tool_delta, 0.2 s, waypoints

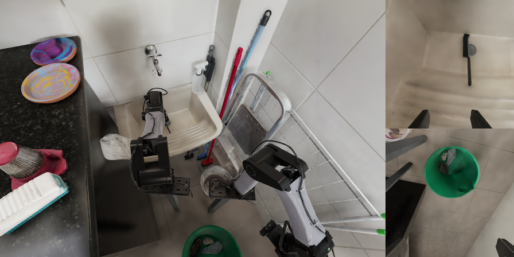R 317 789 -39, -12 99 -7, 56 1 -83, 92. L -170 746 493, -22 85 48, 89 -2 45, 43. Camera 1055, 2 86 51, 100 -2 0

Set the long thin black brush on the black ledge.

R500500500500500500501 L494520542494497500499
